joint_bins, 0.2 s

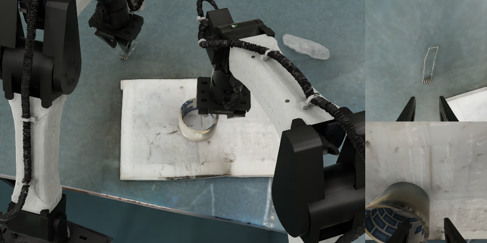R joints 35 124 102 -67 0 18, 344 13 66, 1 1 -100, 29 -96 0, 45. L joints 6 130 109 -68 0 10, 440 280 54, 1 0 -100, -7 -100 0, 31. Camera -2 -2 719, 42 11 -90, 33 -94 4

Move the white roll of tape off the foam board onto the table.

128 128 128 128 128 128 123 128 128 128 128 128 128 85
